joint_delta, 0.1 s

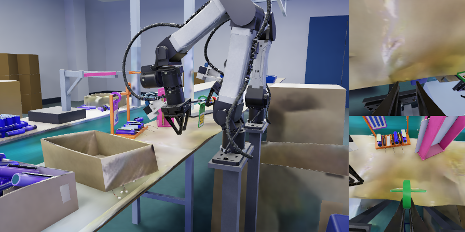R joints 83 78 49 -52 42 76, 140 1 114, 67 3 -74, 6 -100 1, 9. L joints -7 80 45 -61 10 -6, 179 170 51, -13 -16 -98, 1 -99 16, 34. Camera -165 1025 258, 39 -90 -18, -92 -39 0

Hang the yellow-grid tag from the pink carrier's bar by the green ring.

R376326394612416192491 L498398474586682570501
